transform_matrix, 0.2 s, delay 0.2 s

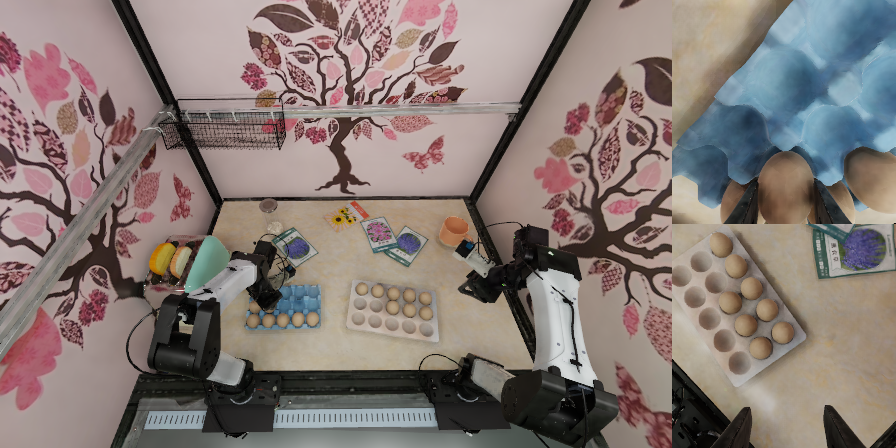R 211 -308 221, 33 34 -88, 70 -71 -1, 49. L 235 263 58, 3 0 -100, -70 -72 -2, 38. Camera -131 43 888, 64 0 -77, -1 -100 -1
right matrix: 0.628 0.705 0.330 0.211 0.618 -0.710 0.339 -0.308 0.473 -0.010 -0.881 0.221; gripper: 0.049
left matrix: 0.716 -0.697 0.029 0.235 -0.698 -0.716 0.004 0.263 0.018 -0.024 -1.000 0.058; gripper: 0.038

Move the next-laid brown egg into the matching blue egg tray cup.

right matrix: 0.628 0.705 0.330 0.211 0.618 -0.709 0.339 -0.308 0.473 -0.009 -0.881 0.221
left matrix: 0.716 -0.698 -0.015 0.238 -0.698 -0.716 0.005 0.262 -0.014 0.007 -1.000 0.052; gripper: 0.033
